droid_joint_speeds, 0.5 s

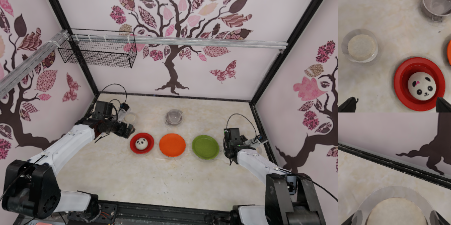R joints 6 82 39 -16 56 56, 301 -412 115, 37 -80 -48, -91 -41 -2, 80. L joints -6 80 58 -30 13 14, 362 225 152, 56 -29 -78, -43 -90 2, 93. Camera -83 -21 805, 65 4 -76, 7 -100 1

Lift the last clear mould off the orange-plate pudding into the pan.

[0.42, 0.24, 0.77, -0.94, -0.77, 0.75, 0.27, 0.54, 0.64, -0.65, 1.92, 0.66, -0.07, 0.00]
